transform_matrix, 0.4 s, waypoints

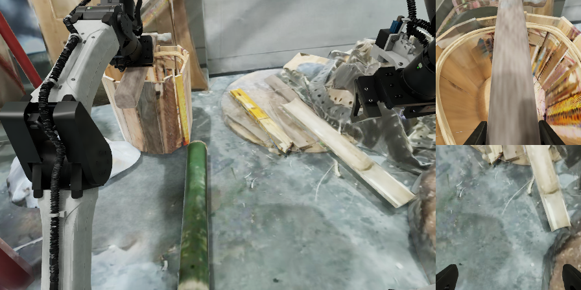R 276 -282 313, 44 1 -90, 2 -100 0, 94. L 613 189 301, 80 3 -60, 1 -100 -3, 47. Camera -86 24 581, 76 -4 -65, -8 -100 -3
right matrix: 0.896 0.017 0.444 0.276 0.013 -1.000 0.012 -0.282 0.444 -0.005 -0.896 0.313; gripper: 0.094
left matrix: 0.598 0.012 0.802 0.613 -0.019 -0.999 0.029 0.189 0.801 -0.032 -0.597 0.301; gripper: 0.047

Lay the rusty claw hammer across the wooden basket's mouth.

left matrix: 0.637 -0.009 0.770 0.597 -0.011 -1.000 -0.003 0.182 0.770 -0.006 -0.638 0.301; gripper: 0.001
